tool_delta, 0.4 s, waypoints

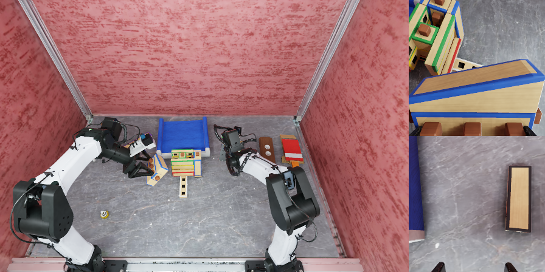R 116 806 570, 0 76 65, 98 13 -14, 47. L -203 712 443, 72 70 4, 27 -23 -94, 77. Camera 893, 0 77 64, 100 0 0

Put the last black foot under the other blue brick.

R507539521484509499499 L493503498501497497460
